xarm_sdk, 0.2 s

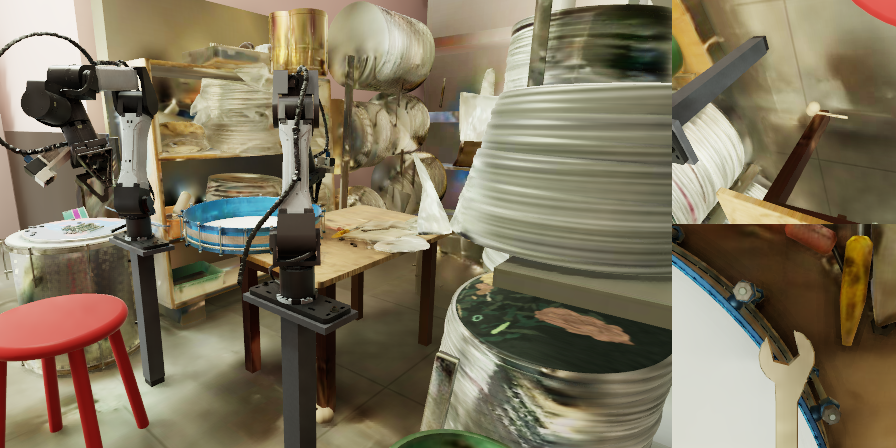R 363 6 126, 33 4 -94, 4 -100 -2, 13. L -151 101 199, 11 -46 -88, 21 88 -43, 92. Camera -487 -828 325, 73 64 -22, 66 -75 0
right.set_servo_cartesian([363.2, 6.5, 125.7, -178.5, -19.6, 1.7])
right.set_gripper_position(119)
left.set_servo_cartesian([-150.9, 100.8, 199.3, -154.2, 11.3, 171.9])
left.set_gripper_position(844)

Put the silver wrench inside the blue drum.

right.set_servo_cartesian([339.8, 29.6, 152.6, -176.5, -23.0, 2.9])
right.set_gripper_position(0)
left.set_servo_cartesian([-150.8, 100.9, 199.5, -154.1, 11.3, 171.9])
left.set_gripper_position(847)
